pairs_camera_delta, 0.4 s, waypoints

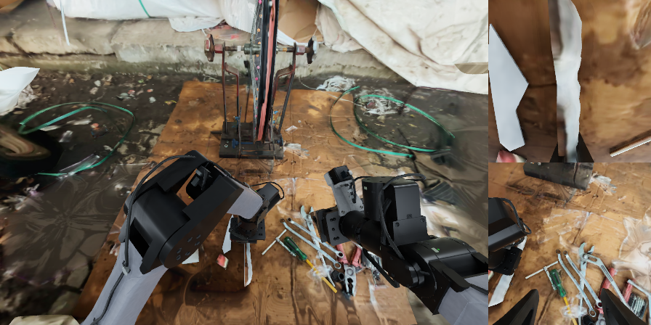R 196 117 497, -17 -3 99, 96 -21 16, 65. L 9 247 680, -2 63 78, 100 1 1, 8. Camera 711, 0 -61 -79

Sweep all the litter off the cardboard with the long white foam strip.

R: position x=+0 y=+0 z=+0 grip=+1 | L: position x=-27 y=+1 z=+1 rotation rx=+0.3 ry=+0.0 rz=-0.4 grip=-5
